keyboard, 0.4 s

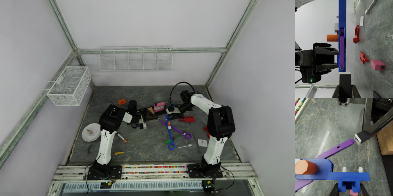R 169 750 438, -68 70 -20, -27 1 96, 26. L 62 764 448, 97 1 -25, -1 100 -1, 15. Camera 871, 1 77 64, 100 -1 0

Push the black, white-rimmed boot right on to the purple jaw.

R> x12 L> w1 x15
